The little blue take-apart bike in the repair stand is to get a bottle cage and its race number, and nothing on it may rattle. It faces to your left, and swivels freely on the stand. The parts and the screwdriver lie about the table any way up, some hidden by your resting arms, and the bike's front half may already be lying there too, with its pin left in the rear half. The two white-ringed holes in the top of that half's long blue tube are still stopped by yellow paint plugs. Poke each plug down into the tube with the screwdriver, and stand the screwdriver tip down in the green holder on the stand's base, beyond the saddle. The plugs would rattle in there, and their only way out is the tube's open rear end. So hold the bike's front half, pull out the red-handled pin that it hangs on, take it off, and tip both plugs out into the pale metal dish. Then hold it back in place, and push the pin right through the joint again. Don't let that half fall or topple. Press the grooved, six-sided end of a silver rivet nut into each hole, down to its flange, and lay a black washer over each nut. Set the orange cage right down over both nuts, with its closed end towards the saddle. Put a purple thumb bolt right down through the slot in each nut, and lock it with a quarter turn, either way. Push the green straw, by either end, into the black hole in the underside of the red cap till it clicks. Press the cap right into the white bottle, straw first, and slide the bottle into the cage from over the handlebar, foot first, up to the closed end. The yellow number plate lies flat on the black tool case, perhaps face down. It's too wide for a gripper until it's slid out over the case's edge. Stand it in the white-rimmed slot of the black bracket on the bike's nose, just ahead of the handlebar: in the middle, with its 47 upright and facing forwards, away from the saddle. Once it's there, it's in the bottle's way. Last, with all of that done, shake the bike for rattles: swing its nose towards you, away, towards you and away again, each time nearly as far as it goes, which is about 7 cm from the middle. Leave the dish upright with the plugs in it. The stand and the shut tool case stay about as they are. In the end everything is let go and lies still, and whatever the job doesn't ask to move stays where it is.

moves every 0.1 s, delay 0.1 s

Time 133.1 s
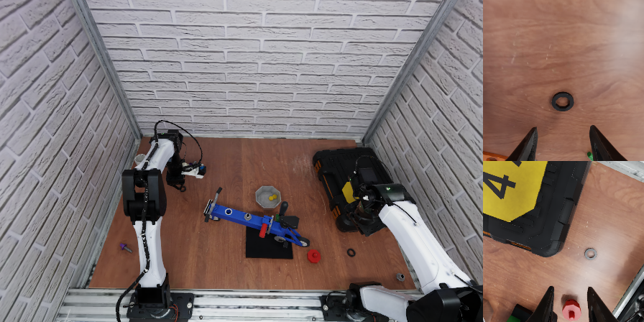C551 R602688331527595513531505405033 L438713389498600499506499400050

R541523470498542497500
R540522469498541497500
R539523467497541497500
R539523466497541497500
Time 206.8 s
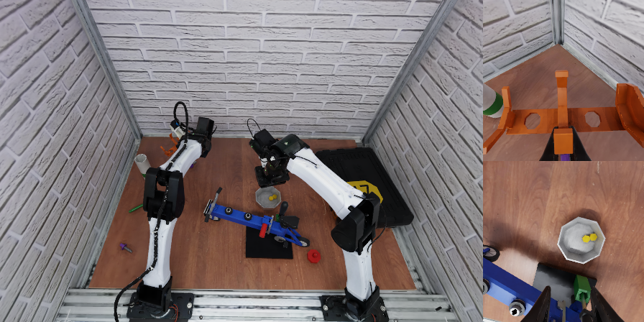C551 R525679368493597524597501523039 L435689424436556553565502576010

R500493499 L542449464492525498491
R499493499 L541452456492525499491
R499493499 L541453452493525500491
R499493500 L541462447493525501491
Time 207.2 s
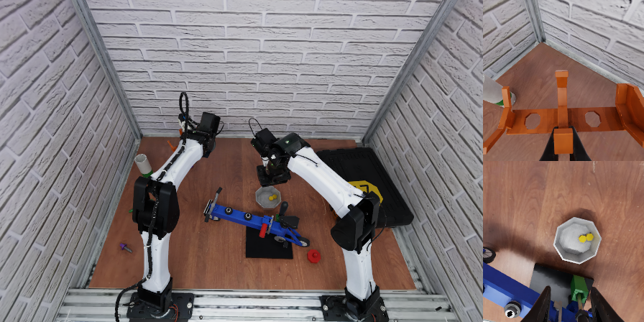C551 R526679368494597523597500523039 L450671411453562563582505556010

R499494500 L541471443493525502491
R499496500 L541483439493525503491
R499498500 L540489438495524504491
L540497438496524504491
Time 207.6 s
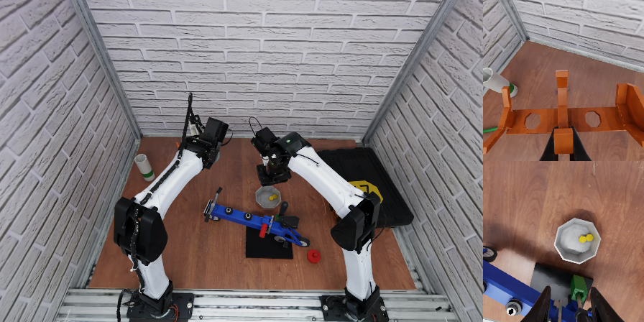C551 R526678368493597524597501524039 L463664392468565569594510534010

L540501439498523504491
L540507441500523503491
L540511443503523502491
L539513446506523500491
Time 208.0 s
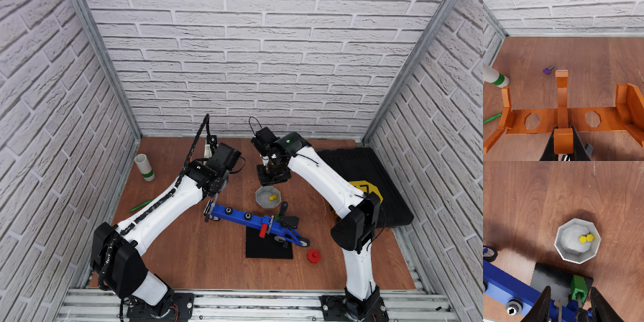C551 R526678368493597524597501524039 L476667371483566573598516508010

L540513449508523498491
L542511452511523494491
L544510453514523491491
L539510461514520489491
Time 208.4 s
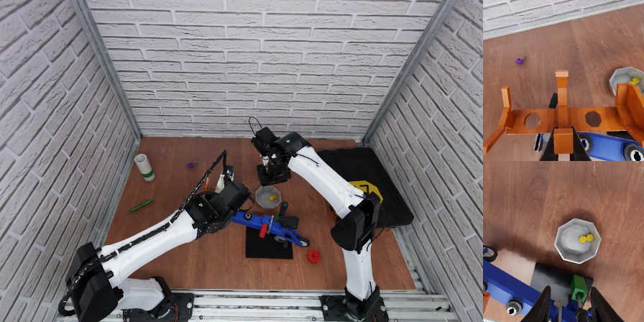C551 R526678368493597524597501524039 L489676351505563578597515481010

L535509469513517488491
L524511486511509489491
L516514496509504491491
L510505503507501493491
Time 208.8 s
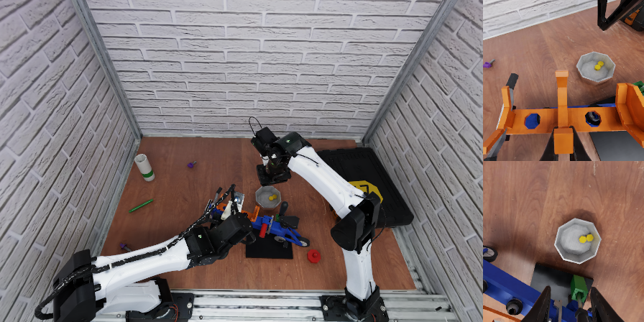C551 R526678368493597524597501524039 L496684342521557580594511467010

L508497504506500494491
L506494504504500496491
L504496502503500498491
L503498501
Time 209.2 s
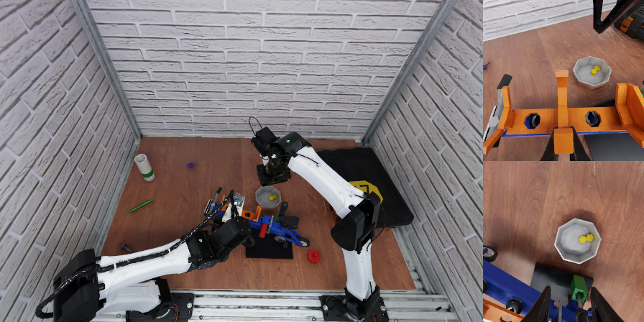C551 R526678368493597524597501524039 L498684343523553581594508468010

L502499501
L502499501
hold
hold
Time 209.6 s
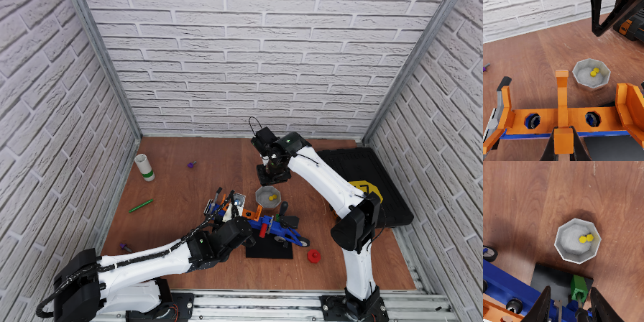C551 R526678368493597524597501524039 L498683343523552582594508468010

hold
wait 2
L500503500
L501504500
L501506500500500499491
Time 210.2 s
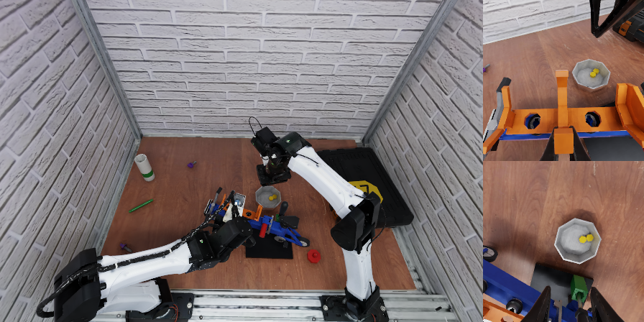C551 R526678368493597524597501524039 L498684343523552582594508468009

L502505501
L501502501
hold
L501498501
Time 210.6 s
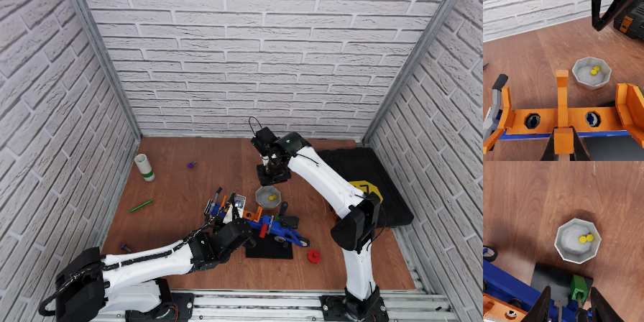C551 R525678368493597524597501524039 L498685343523552582594508468009

hold
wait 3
L500501500
L500503500
L499503500
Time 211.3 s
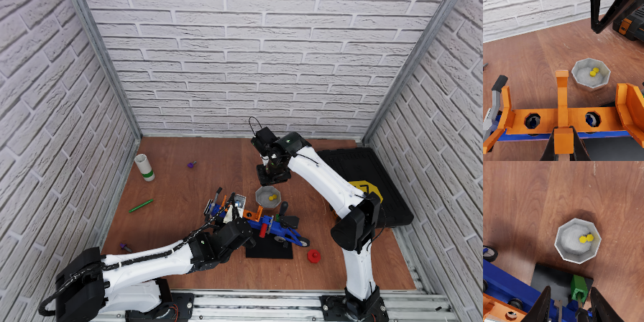C551 R525678368493597524597501524039 L499685343524551583594508468009

L498503501500500500491
L499502501
L498502501
L498503501500500498491
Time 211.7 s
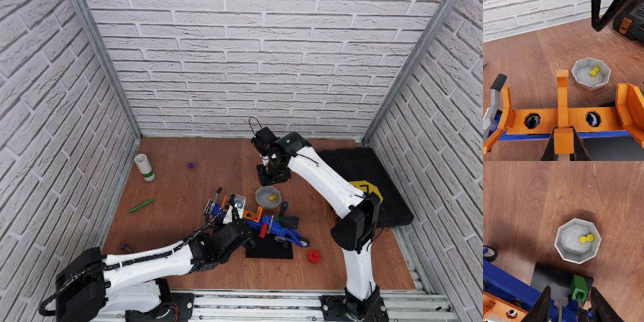C551 R525678368493597524597501524039 L499686343524551583594507468009

L497504501499500497491
L497505501498500496491
L497505500497500495491
L498506499497500495491
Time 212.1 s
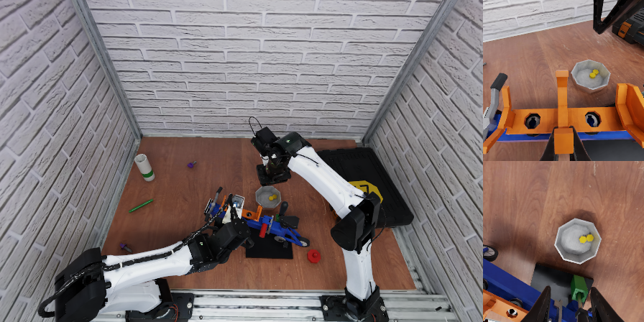C551 R525678368493597524597501524039 L498686344526549583595504468009

L498507499496500495491
L498506499497500496491
L498506498497501498491
L498506498497501499491
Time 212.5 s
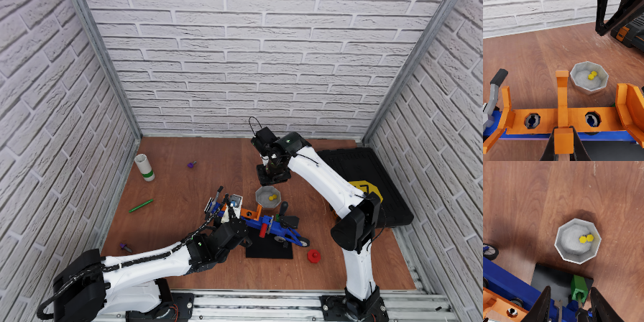C551 R525678368493597524597501524039 L498686344527549583595500469009

L498506498497501500491
L498506498
L498505498
L499505498
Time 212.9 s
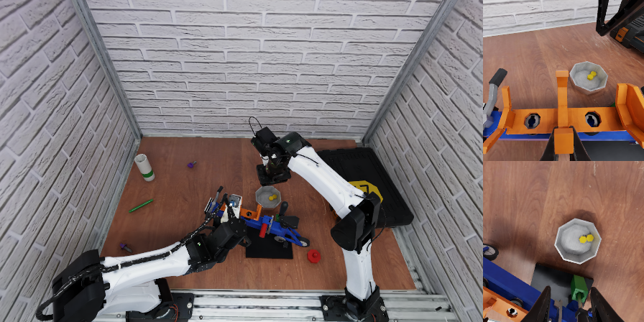C551 R525678368493597524597501524039 L498686344528549583595499469009

L499505498
L499505497
L499504498
L498504498
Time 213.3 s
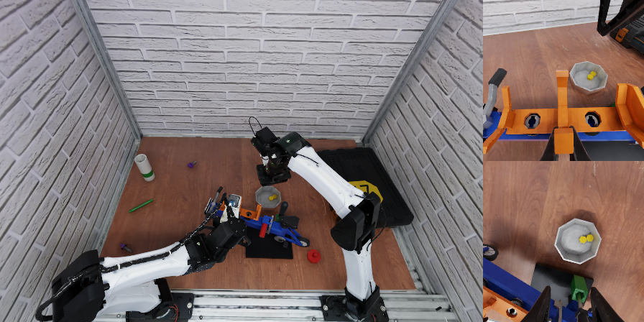C551 R525678368493597524597501524039 L498687344528549582595498469009

L499504498
L499504498
L499504499
L499504499
L499503499
L499503499
L499503499
L499503499
L499503499
L499503499
L499503499
L499503499
L499502500
L499502500
L499502500
L499502499
L499502499500501501491
L498502498
L498502498500502501491
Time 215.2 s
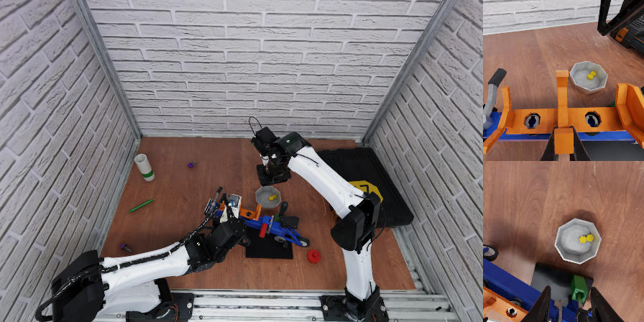C551 R525678368493597524597501524039 L498687344528549582595498469009

L498502498
L498502497499503501491
L500497500
L500497500
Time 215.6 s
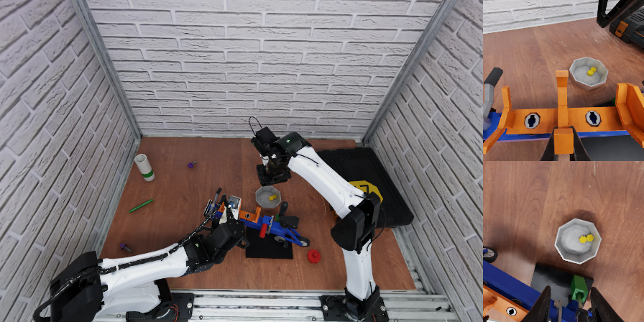C551 R525678368493597524597501524039 L497688343529551581594499467009

L500497501
L500497501
L500497501
L500497501
L500497501
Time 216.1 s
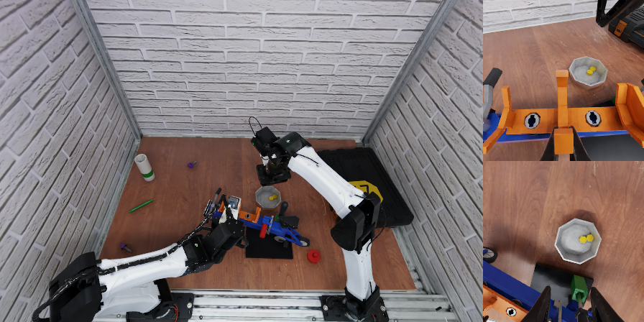C551 R525678368493597524597501524039 L497688343530551581594499466009

L500497501
L500497501
L500497501
L500497501
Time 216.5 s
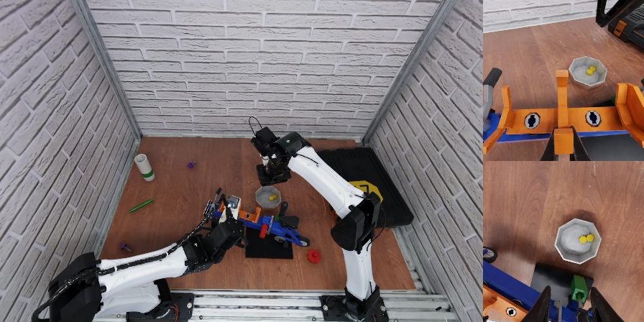C551 R525678368493597524597501524039 L497688343530551580594499466009

L500497500
L500498500
L501498500501500499517
L501498500501500499517
L501497501501500498514
L506488504503499494500
L508485505504499493500
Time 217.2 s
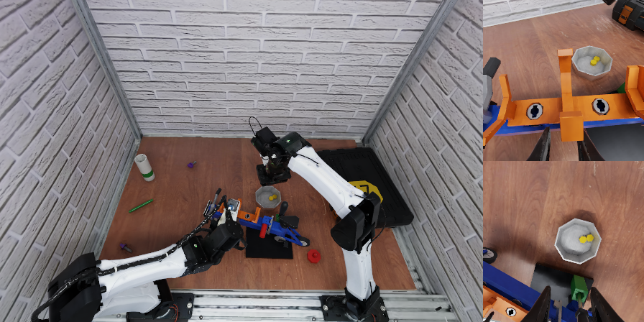C551 R525678368493597524597501524039 L495692341528555579593503465025

L507485505504499493500
L504481497503499494500
L500480489503499495500
L496480484502498497500
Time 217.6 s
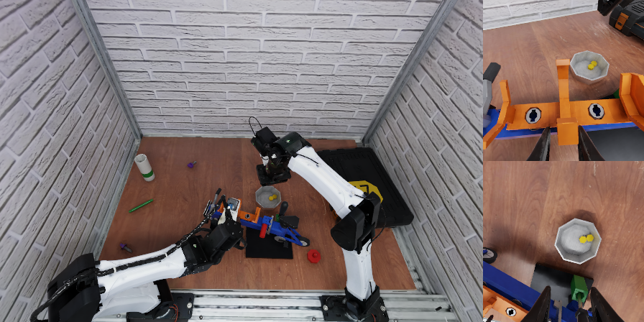C551 R525678368493597524597501524039 L496689341531552580593500464025

L494487489
L492492492500496501500
L491495493499496502500
L492493491500497501500
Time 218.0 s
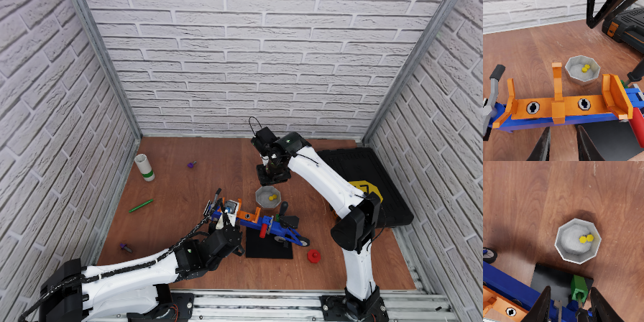C551 R525678368493597524597501524039 L496685336532551580593498464025

L493491493
L493492493
L493493494500497501500
L493493494
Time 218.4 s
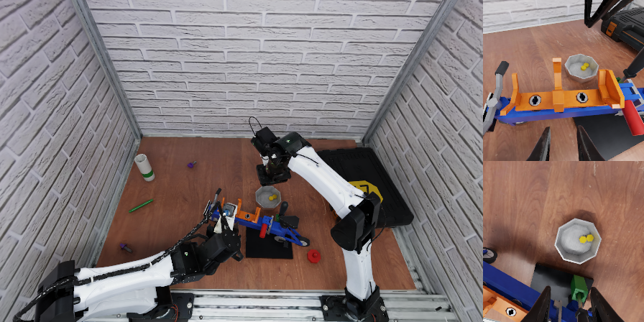C551 R525678368493597524597501524039 L495683334533551580593498464025

L494493496
L495495498
L496496500
L496497500
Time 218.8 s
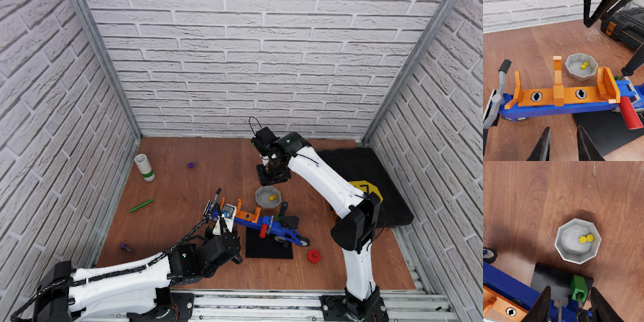C551 R525678368493597524597501524039 L494683332532551580593498464025

L497496501
L497496501
L498496501
L499498500
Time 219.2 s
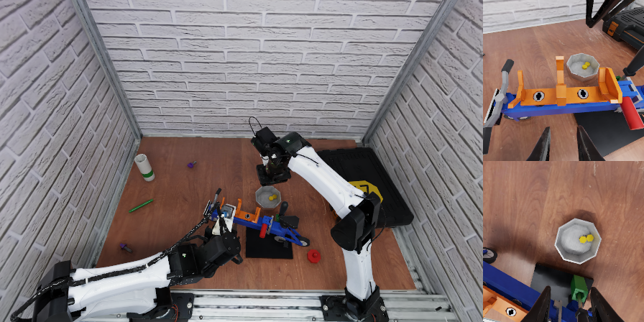C551 R525678368493597524597501524039 L494682333531551581594498465025

L499499500
hold
hold
hold
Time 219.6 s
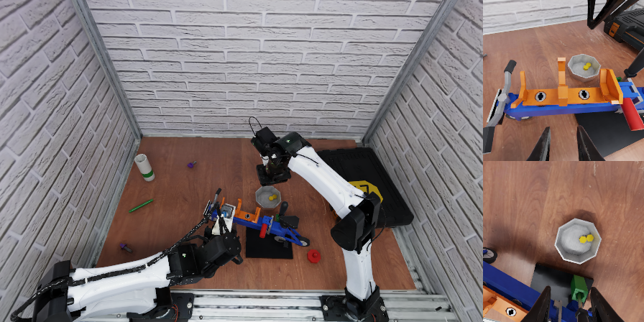C551 R525678368493597524597501524039 L493682333530551581594499466025

hold
L494488500502500497500
L488477500504500494500
L479460500506500489500
L474450500508500486500
L470448504508499488500
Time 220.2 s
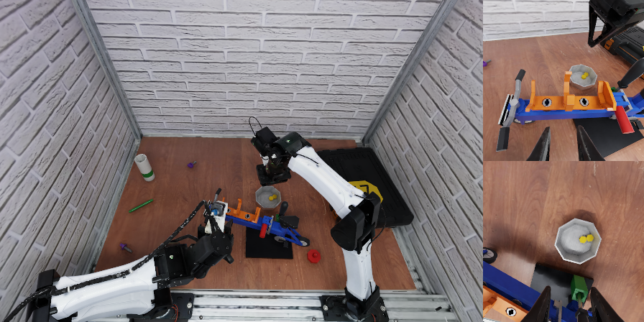C551 R525678368493597524597501524039 L487670333534541585594488468025

L471452508507499490500
L479475521502498499507
L490498531498498507507
L500513534495500511500
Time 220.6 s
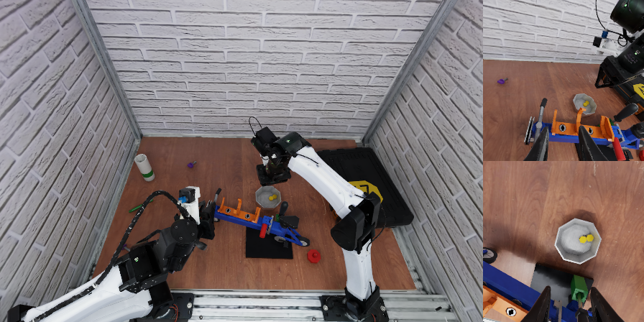C551 R525678368493597524597501524039 L475656339528531591595480477032

L509518535494503511500
L512515537494504508500
L513509537496503505500
L513508539497504503500
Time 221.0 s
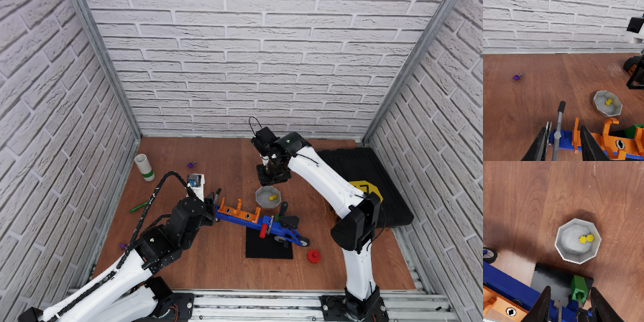C551 R525678368493597524597501524039 L475663350520543588598490483032

L512509540497504503500
L509508540498504502500
L510507541499504501505
L509508542500505500505
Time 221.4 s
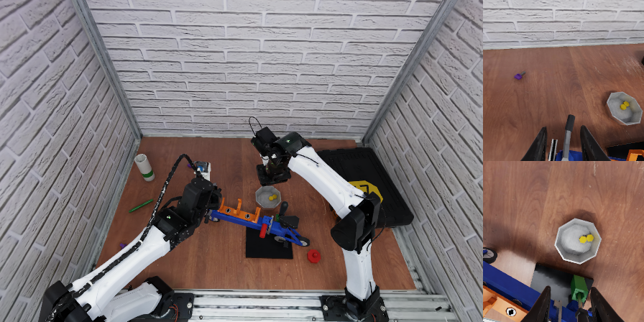C551 R525678368493597524597501524039 L475670364514551585599496486034

L508508541500505500500
L507508542500506500500
L507508543501506500500
L506508543501506500500
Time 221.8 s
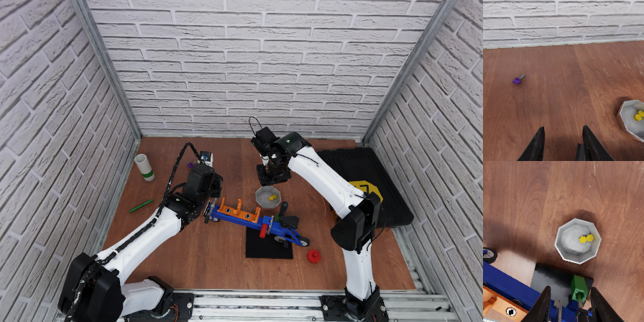C551 R525678368493597524597501524039 L474675377512555583599498487036

L504509543502507500500
L502508544503508500500
L500508543503508499500
L500508544504509499500
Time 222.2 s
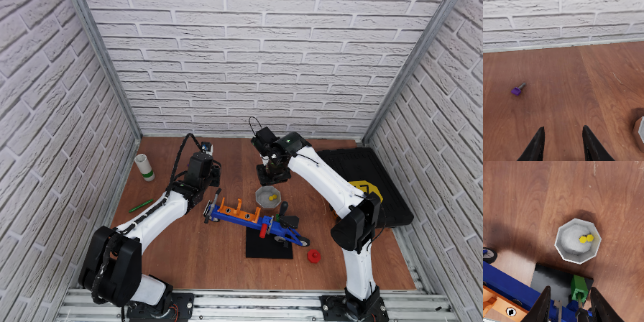C551 R525678368493597524597501524039 L472679388512556582599499486036

L499508544504510499500
L499508543505510500500
L495510541505512500500
L493511540506513501500
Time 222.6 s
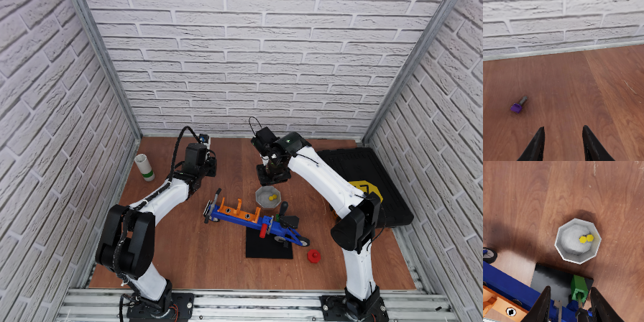C551 R525678368493597524597501524039 L468684403515556582598500482036

L491512538506513501500
L488514535506514501500
L486515532506516501500
L485515530506517502500
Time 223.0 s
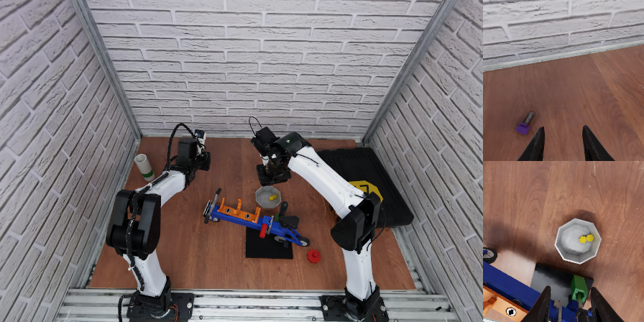C551 R525678368493597524597501524039 L461690414520554581597501475036

L483520522505517502500
L484524513504518501500
L484527506503518501500
L484530500501517500500
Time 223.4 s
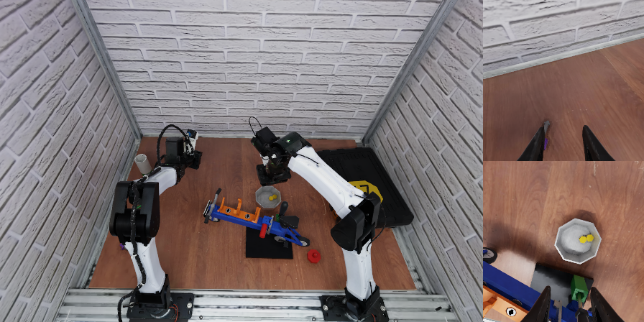C551 R525678368493597524597501524039 L453696419526554580594503467036

L485531495501517500500
L488530491500516499500
L495525491500514499500
L497525489499513499500
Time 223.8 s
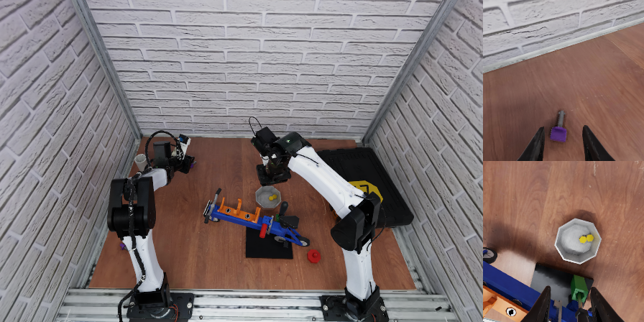C551 R525678368493597524597501524039 L444704419533555577591504458036

L499526489499512499500
L498527488498511498500
L497528488498510498500
L499526488498509498500
